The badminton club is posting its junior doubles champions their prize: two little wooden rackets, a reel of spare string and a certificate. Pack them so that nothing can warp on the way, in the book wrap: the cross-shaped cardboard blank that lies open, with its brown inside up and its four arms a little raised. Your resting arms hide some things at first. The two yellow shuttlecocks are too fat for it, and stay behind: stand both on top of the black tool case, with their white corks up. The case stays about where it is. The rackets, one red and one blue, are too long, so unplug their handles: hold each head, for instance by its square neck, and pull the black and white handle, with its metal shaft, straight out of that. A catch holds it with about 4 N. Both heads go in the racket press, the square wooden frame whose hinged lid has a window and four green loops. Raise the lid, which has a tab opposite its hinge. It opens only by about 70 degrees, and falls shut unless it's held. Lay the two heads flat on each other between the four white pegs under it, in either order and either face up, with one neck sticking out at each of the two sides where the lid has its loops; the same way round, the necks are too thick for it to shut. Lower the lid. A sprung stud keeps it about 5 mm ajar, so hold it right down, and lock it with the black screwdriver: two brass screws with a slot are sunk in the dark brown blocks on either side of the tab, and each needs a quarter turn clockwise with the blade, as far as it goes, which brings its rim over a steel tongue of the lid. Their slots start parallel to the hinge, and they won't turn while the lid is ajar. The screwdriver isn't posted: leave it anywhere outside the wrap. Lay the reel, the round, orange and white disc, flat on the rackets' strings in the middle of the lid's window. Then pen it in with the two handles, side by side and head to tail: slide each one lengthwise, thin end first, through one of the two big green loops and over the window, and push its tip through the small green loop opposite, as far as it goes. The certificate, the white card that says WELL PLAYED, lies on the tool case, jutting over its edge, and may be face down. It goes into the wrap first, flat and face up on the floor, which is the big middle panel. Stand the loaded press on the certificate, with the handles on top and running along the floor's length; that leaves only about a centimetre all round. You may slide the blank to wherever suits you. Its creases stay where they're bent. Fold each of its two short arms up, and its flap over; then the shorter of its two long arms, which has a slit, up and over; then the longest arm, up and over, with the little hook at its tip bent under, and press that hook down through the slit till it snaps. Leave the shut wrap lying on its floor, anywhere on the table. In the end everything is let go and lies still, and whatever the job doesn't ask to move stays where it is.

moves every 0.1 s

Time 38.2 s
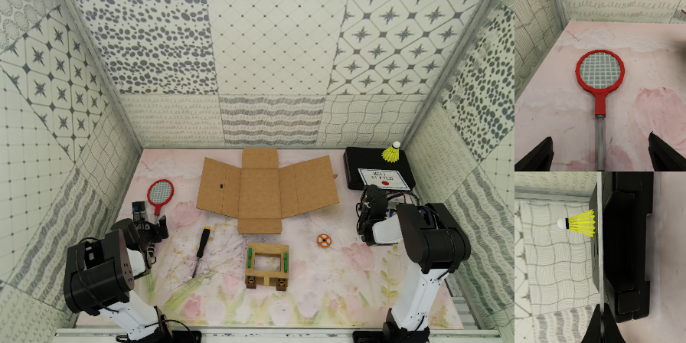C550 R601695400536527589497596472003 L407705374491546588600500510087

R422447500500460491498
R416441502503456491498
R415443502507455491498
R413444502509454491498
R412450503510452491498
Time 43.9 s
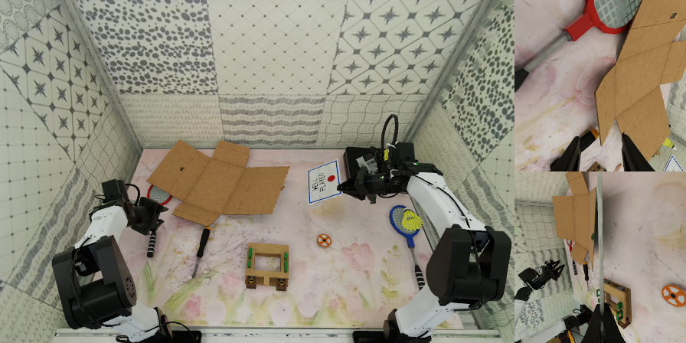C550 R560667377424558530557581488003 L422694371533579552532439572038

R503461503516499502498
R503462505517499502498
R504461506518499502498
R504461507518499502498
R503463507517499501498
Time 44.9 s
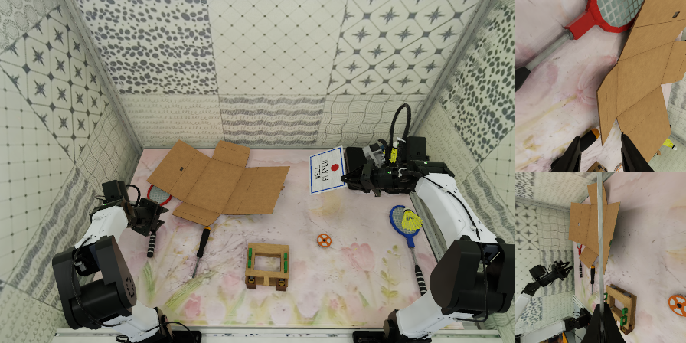C550 R561657378422551537555583501003 L422695370533579551532439573037

R501503500
R501504500
R501504499
R501504499
R500504499
R500504499
R500504499
R500503499
R500502500
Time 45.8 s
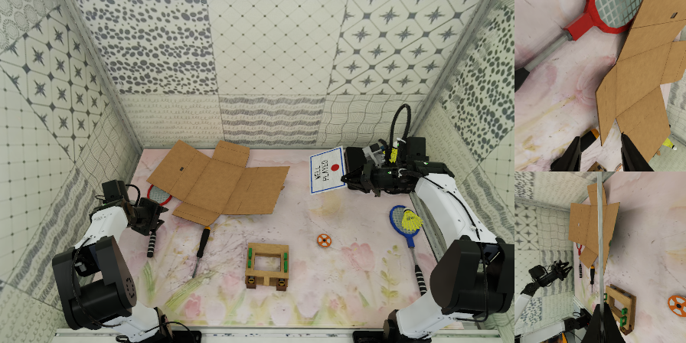C550 R561657378423551538555583500003 L422694370533579552532439572037

hold
hold
L499494513511501499500
L499487526522501497500
L500490525528501494500
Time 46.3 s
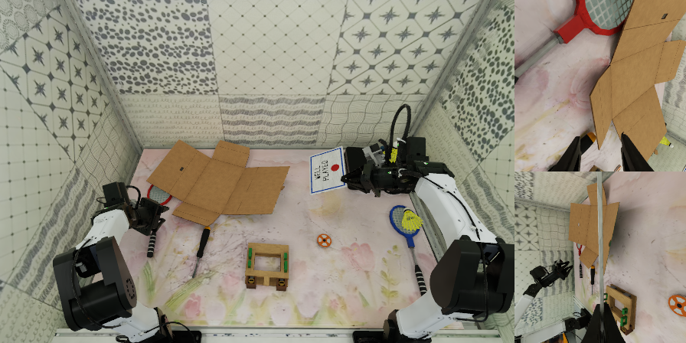C550 R561657378423551538555584500003 L423694372534575556532435569037

L499492522529501492500
L497493518529500492500
L496490519531500493500
L499507512522499492500
L502527504513498491500
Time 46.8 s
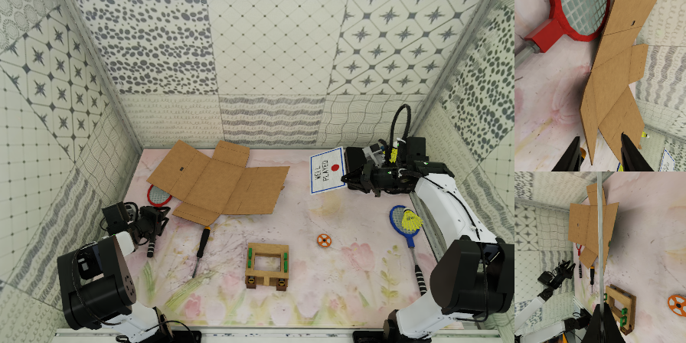C550 R561657378423551538555583500003 L424699374539552576521415548037

L506527507506499493500
L507518514505500495500
L508505523506501499500
L511504524505502500500
L509505521503502500500
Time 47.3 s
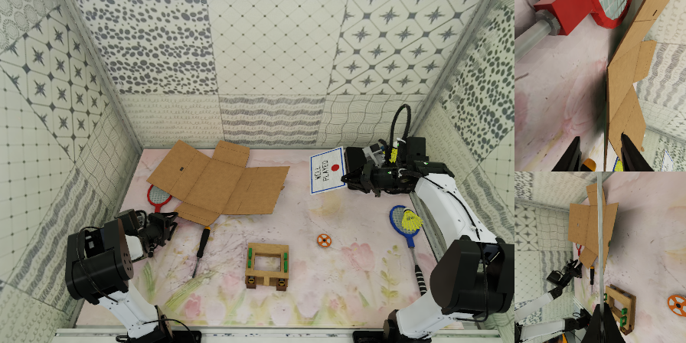C550 R561657378423551538555583500003 L428708376543549576515413547037

L504505520
L499502517
L497501513
L496500510
L497500508
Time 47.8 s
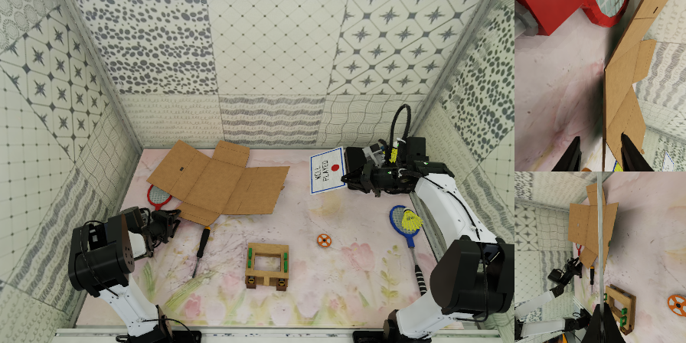C550 R561657378423551538555583500003 L429709379544548576515413546037

L497501508
L497501507
L498501506
L499500504
hold
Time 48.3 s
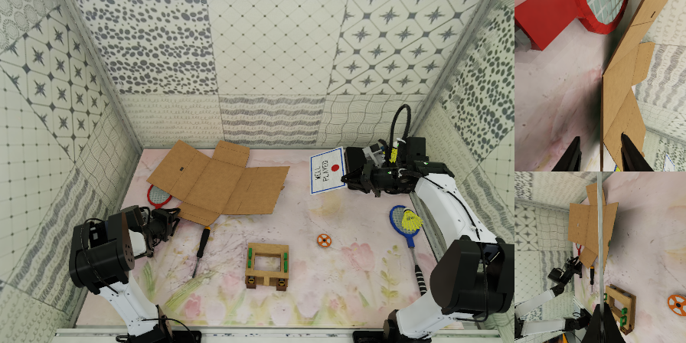C550 R561657378423551538555583500003 L428709381543547577516412545037

hold
hold
L500500500500500500464
L500500500500500500464
L500500500500500500485
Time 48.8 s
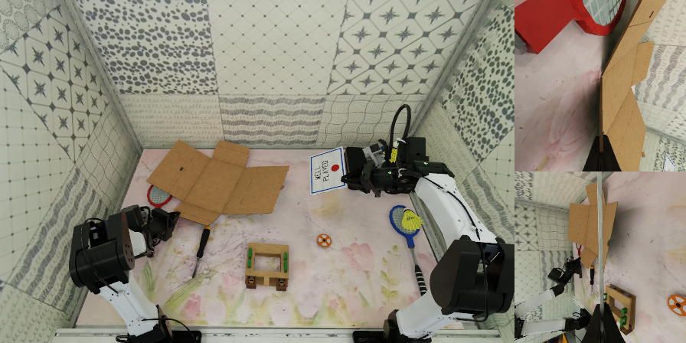C550 R561657378423551538555583499003 L428709381543547577516412545002

hold
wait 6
L504498500500494500499
L507496502501489500499
L520496496501486500499
L530495491501485499499
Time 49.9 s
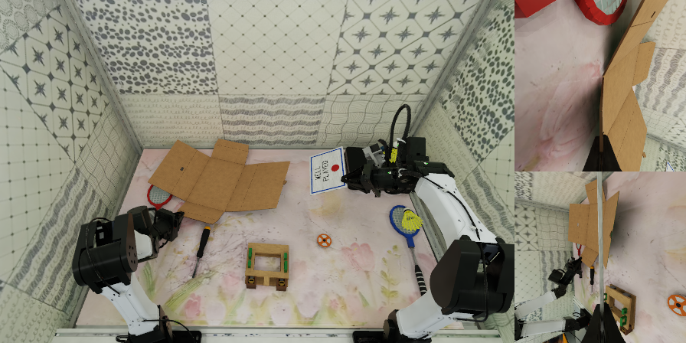C550 R561657378423551538555583499003 L434710381537548580514412546003

L535494488501484499499
L535494489501484498499
L518493494502486498499
L516493495502485498499
L520493494502485498499
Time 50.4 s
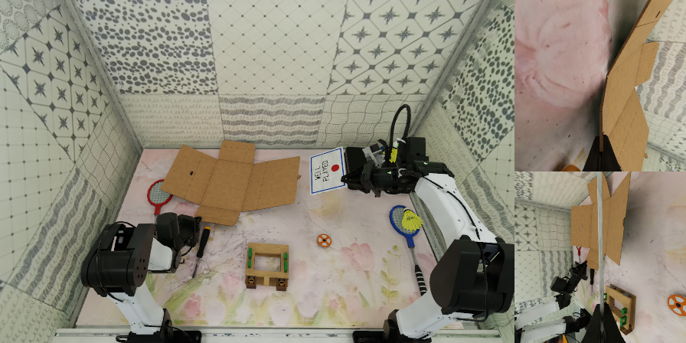C550 R561657378423551538555583499003 L448711377530549582509413549003

L515493494502487499499
L520494492502489499499
L521494493502489499499
L518494493502490499499
L520494493502492498499
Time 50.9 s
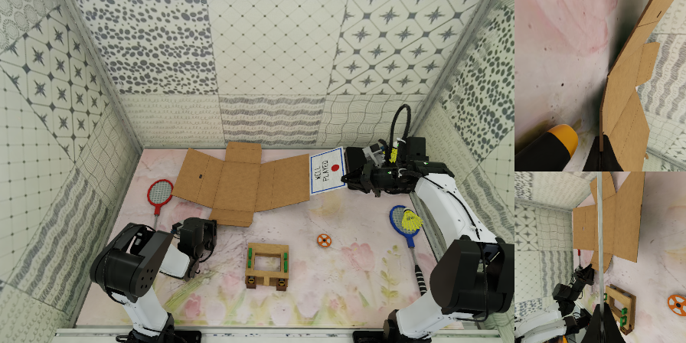C550 R561657378423551538555583500003 L462711374523550584505413550003

L515494495502492498499
L514495496502492499499
L513495497502493499499
L509496499502494499499
L507496501501494499499
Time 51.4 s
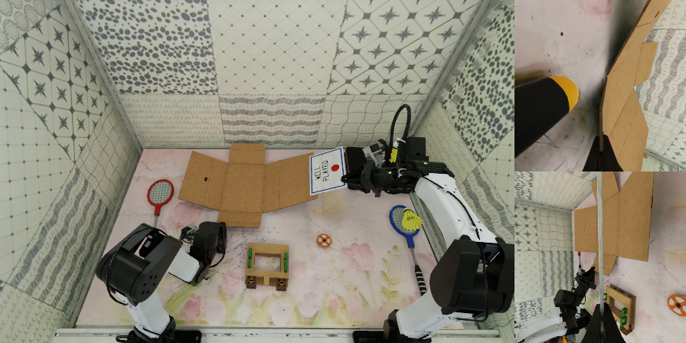C550 R561657378423551538555583500003 L469710371519549585502413549003

L505497501501495499499
L505497501501496499499
L505498500501496499499
L506498500501497500499
L507498500501497500499
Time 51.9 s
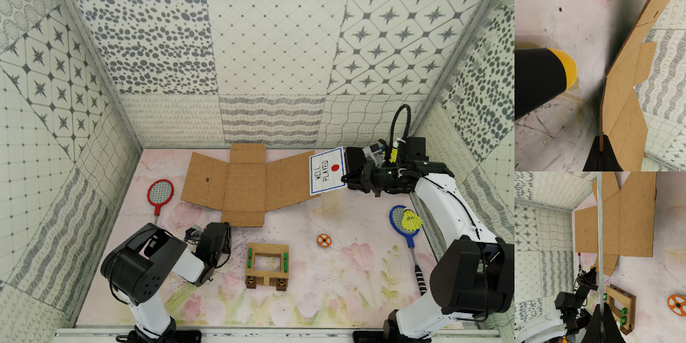C550 R561657378423551538555583500003 L473710371517548586501413549003

L504498501
L501498501
L499498501
L498498501
L498498501
L498498501
L498498501
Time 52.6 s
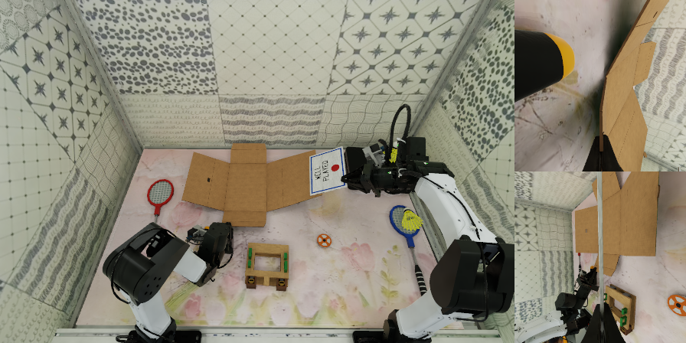C550 R561657378423551538555583500003 L474710371516548586500413549003

L498498501
L499499500
L499499500
hold
hold
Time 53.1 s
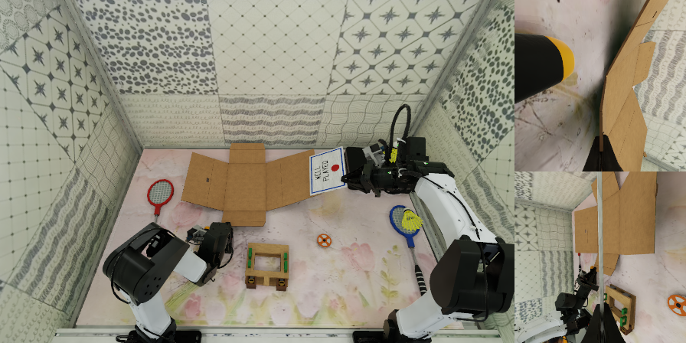C550 R561657378423551538555583500003 L473710371515548587500412548003

hold
L500499500500500500533
L500499500500500500533
L500499500500500500523
hold
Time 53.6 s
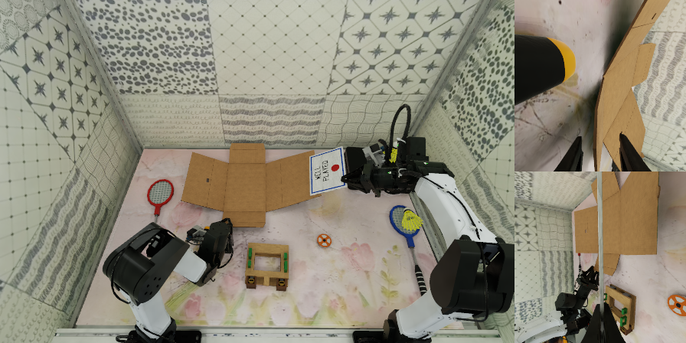C550 R561657378423551538555583500003 L473710371515548587499412548034

hold
hold
R490501512500502500497 L491511481492500505500
R480503524501505500498 L481523463484498510500
R462509531501504500498 L484508452484504515500
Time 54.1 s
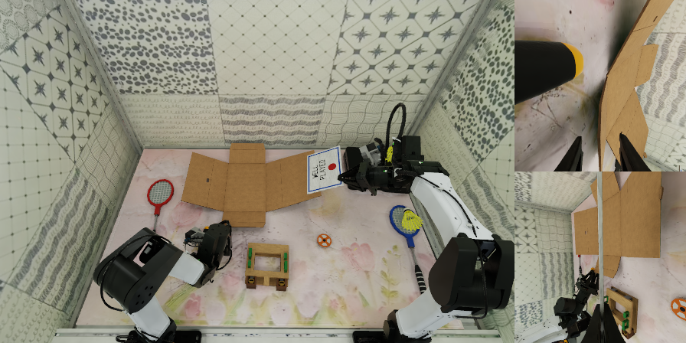C550 R558658380423552538555583498003 L472709367513552584502415552034

R449513531500502500497 L489493449486511518500
R444516531499501500498 L490462468498519521500
R444517531498502500498 L487444485507524525500
R445514533499502500498 L468465494507526536500
R445513533500502500498 L453485501506526545500
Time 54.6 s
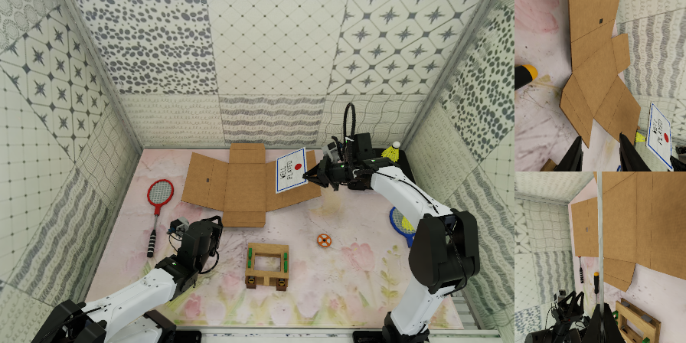C550 R533667389422554530556583496003 L465686361517546587529413540034

R444511534502501501498 L443500504506525552500
R443511534503501501498 L444500507508526554500
R447514533504501502497 L443496512512525555500
R451517531505502502498 L442495516515524556500
R461523527504503502497 L441504520513522557500
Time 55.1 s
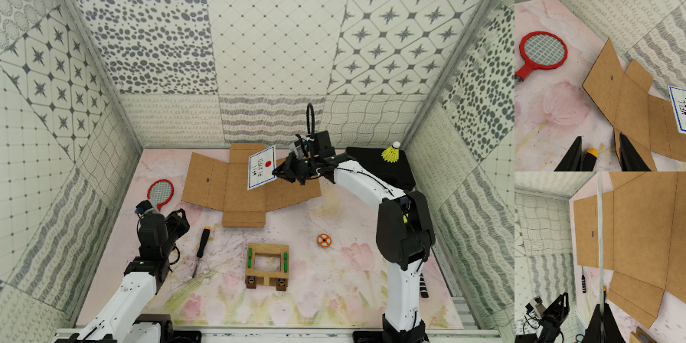C550 R510676399420554527556583499003 L434684366501543590580445525034

R467528524504503502498 L441511524512521557500
R473531520504503501498 L445529523506519550500
R475533518504503501497 L447541521502517543500
R479533515504502501497 L458540516499514531500
R482532513504502501497 L466533513499511522500
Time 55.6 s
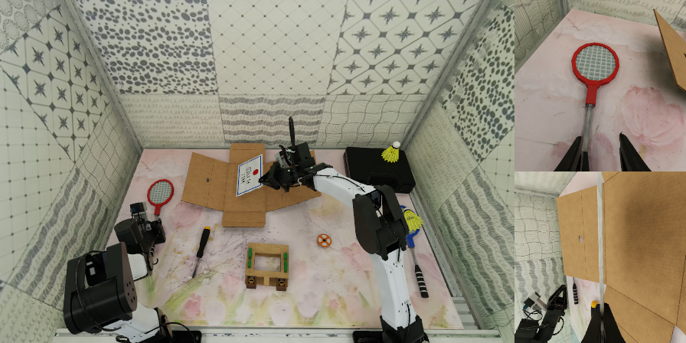C550 R500692402421555526556583498003 L410705370491551585598489516034

R489530510503502501497 L481507514504509515500
R494528508503502501498 L491493514507508511500
R497522506502502501498 L499488510507507507500
R499521504 L501492507505505504500
R500517502 L501495505504504502500
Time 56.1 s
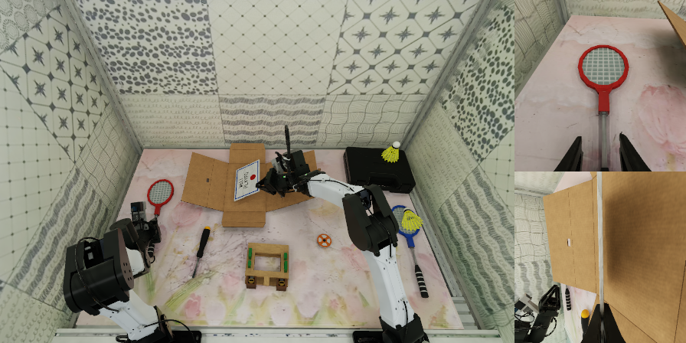C550 R498701404420554526556583498003 L406706373491548587599499511034

R500513501 L501497504503503501500
R500509501 L500498503503503501500
R500507502 L500499502
R500508501
R501508501
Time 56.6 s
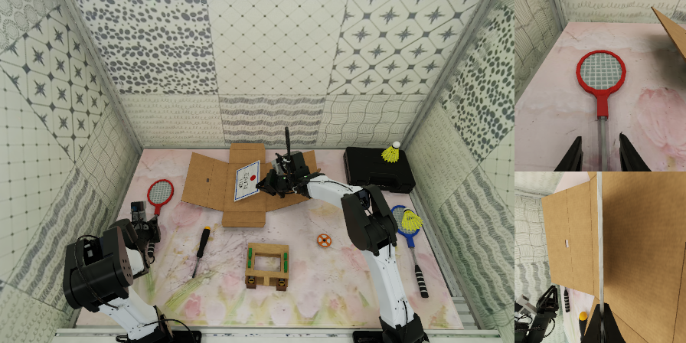C550 R498702404420554527556583499003 L406705374493545589600500508034

R500507500
R500503500
hold
hold
hold
R501502499499500499529
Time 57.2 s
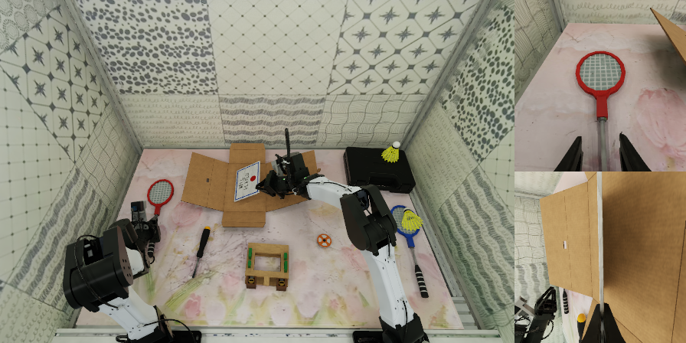C550 R498703404420554528556583499006 L406705374493545589600500508034

R501501499499500500529
R501501499499500500521
hold
hold
hold
R501503500500500495500
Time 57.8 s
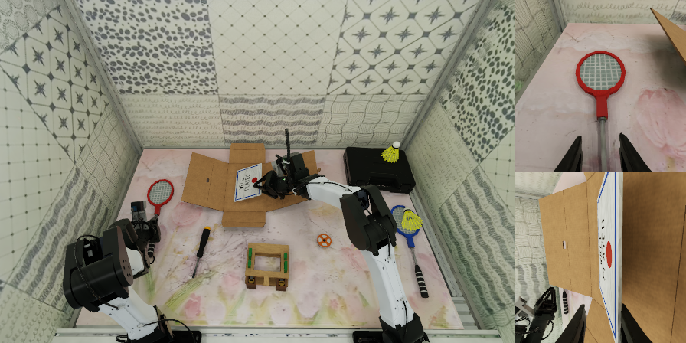C550 R498704404421554528556583498030 L406705374493545589600500508034

R502506500500500489500
R504509501500500481500
R504509502501499476500
R507511501501499472500
R512517499500499469500
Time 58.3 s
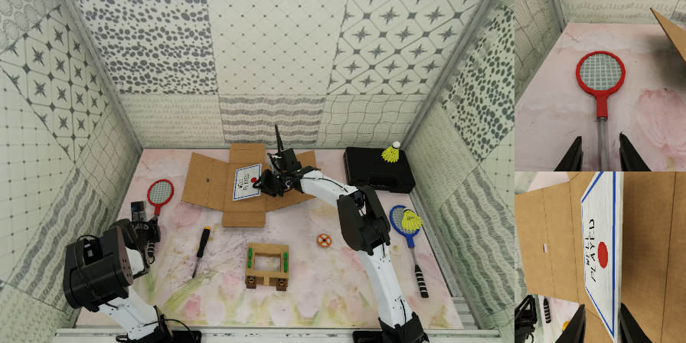C550 R498705405432567528570572498030 L406705374493545589600500508034

R517523496499500467500
R520527495498500466500
R520524494498500469500
R520519494498500473500
R518512494499500481500
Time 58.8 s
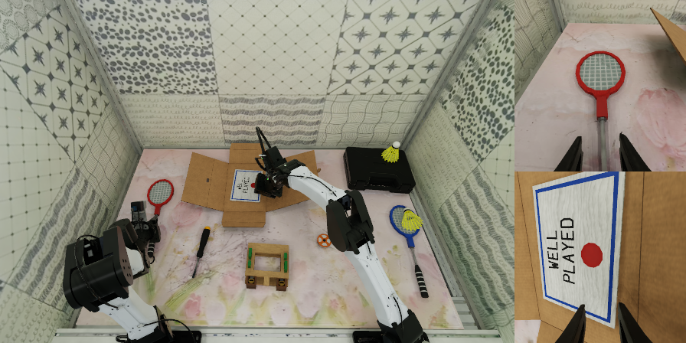C550 R500713405459587527590543498030 L406705374493545589600500508034

R515506495499500488500
R511501497500499492500
R507499499500499495500
R505497500500499497500
R503497501
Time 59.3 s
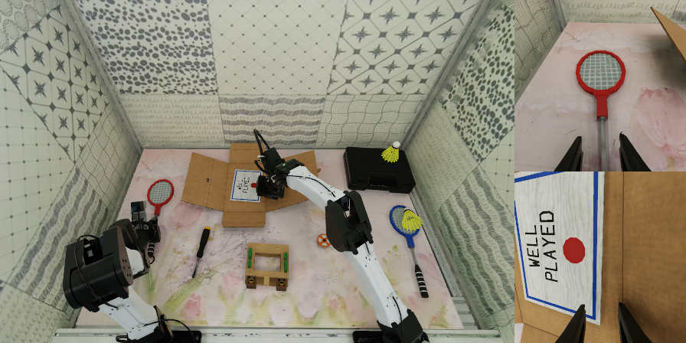C550 R503715404466590526593536497030 L406705374493545589600500508034

R502497501
R502499501
hold
hold
hold
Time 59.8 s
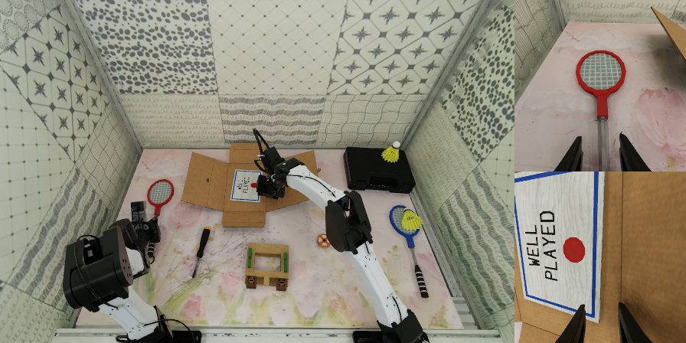C550 R503714404467591526594535498030 L406705374493545589600500508034

hold
hold
R504480497
R508461493
R512443489501500500500
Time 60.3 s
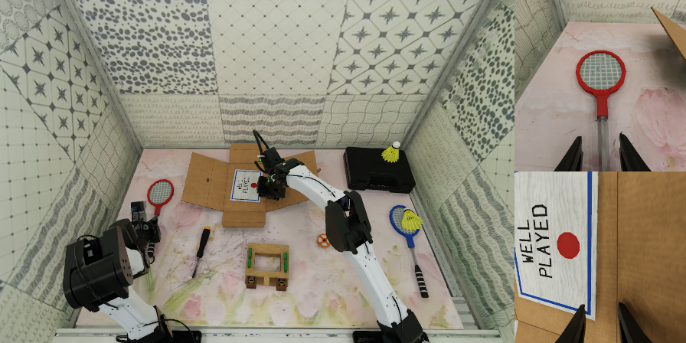C550 R504714402469592523594533497030 L406705374493545589600500508034

R512423488503500502500
R509427493505500503500
R506441498506500503500
R505464500504500502500
R505481499
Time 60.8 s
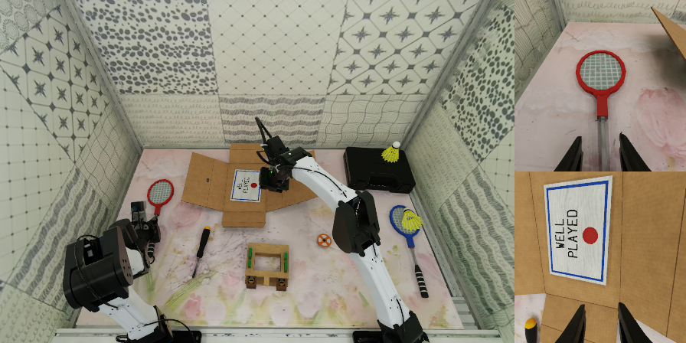C550 R506699400467591525594534499030 L406705374493545589600500508034

R505485499
R504484501
R503484502503501502500
R502484502503501502500
R500486501503500502500
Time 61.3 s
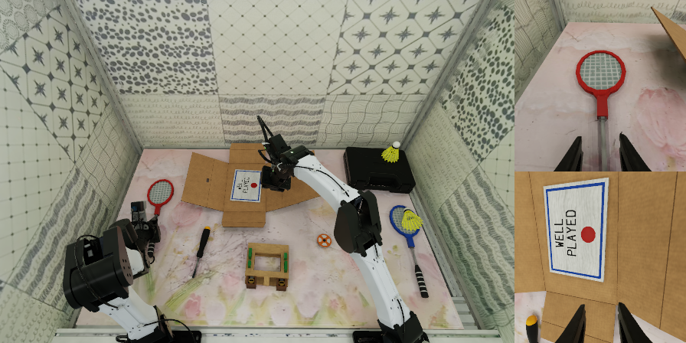C550 R507696400467591526594534499030 L406705374493545589600500508034

R499492501
hold
R499507500
R499507499
R499505500
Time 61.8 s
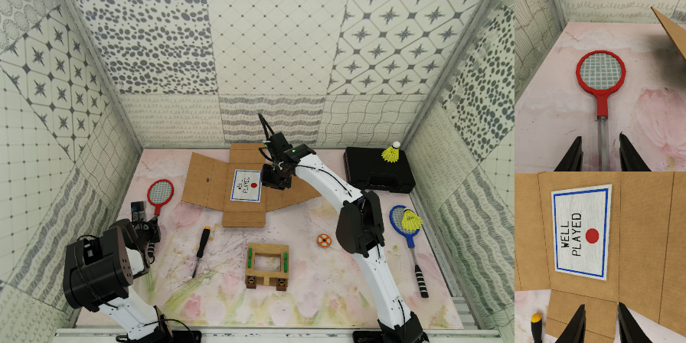C550 R507694400467590527594535499030 L406705374493545589600500508034

R499503500
R499502500
R499502500
R499502500
R499502499
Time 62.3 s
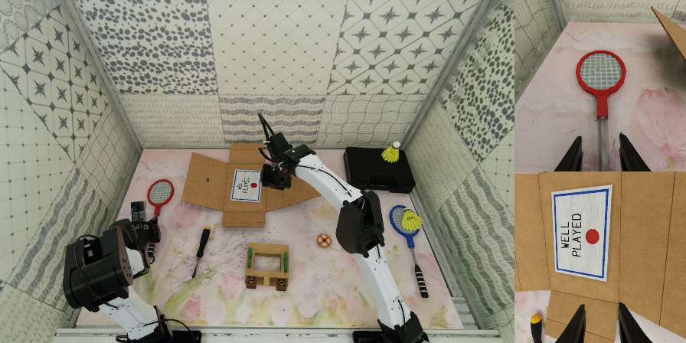C550 R507695400466590527594535499030 L406705374493545589600500508034

R503489498500499500515
R507476496501499501515
R518457497505499501509
R529437500509500502500
R548441497508501499500
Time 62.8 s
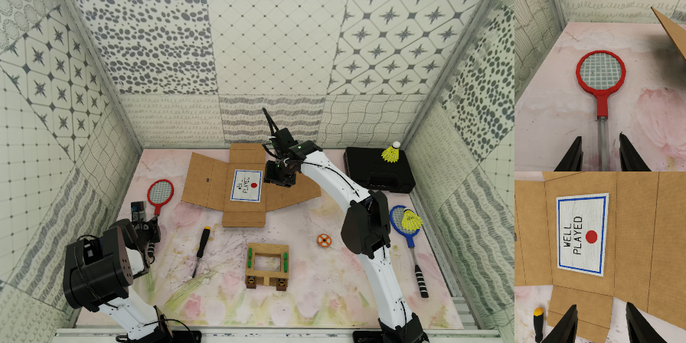C550 R512686400466589530594535501045 L406705374493545589600500508034

R563458492505502495500
R573485487500502491500
R574502485496502488500
R573506485495501488500
R571503485495501488500
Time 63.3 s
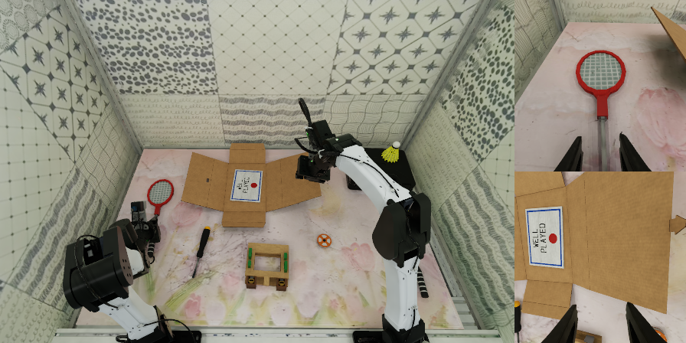C550 R540680397476592531596526496045 L406705374493545589600500508034

R571498484495500489500
R571495483495500490500
R571496482494499490500
R571498481493499490500
R570499480492499491500
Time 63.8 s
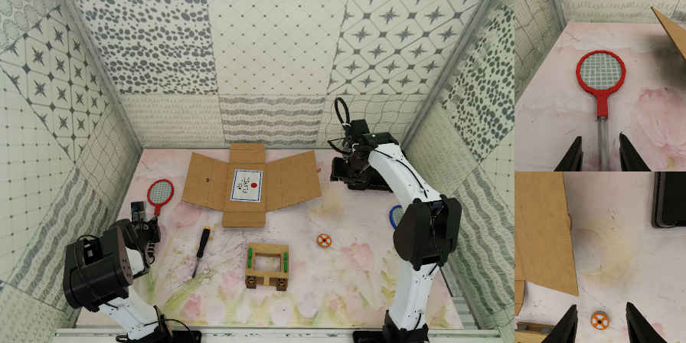C550 R569679393488596527599515492045 L406705374493545589600500508034

R569500479491499492500
R568499477490499493500
R568498477490499493500
R566497477489499494500
R565496480489498495500
